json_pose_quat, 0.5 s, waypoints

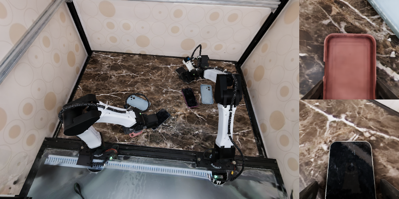R 574 -162 18, 53 44 -73, 63 -77 -1, 94. L 160 154 21, 42 26 -87, 51 -86 -1, 73. Camera -194 33 858, 53 4 -84, 9 -100 2
{"right": {"position": [0.574, -0.162, 0.018], "rotation": [0.128, -0.876, -0.310, -0.346], "gripper": 0.094}, "left": {"position": [0.160, 0.154, 0.021], "rotation": [0.071, -0.932, -0.255, -0.246], "gripper": 0.073}}

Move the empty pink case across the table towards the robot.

{"right": {"position": [0.573, -0.165, 0.018], "rotation": [0.128, -0.877, -0.305, -0.350], "gripper": 0.056}, "left": {"rotation": [0.070, -0.934, -0.252, -0.242], "gripper": 0.094}}
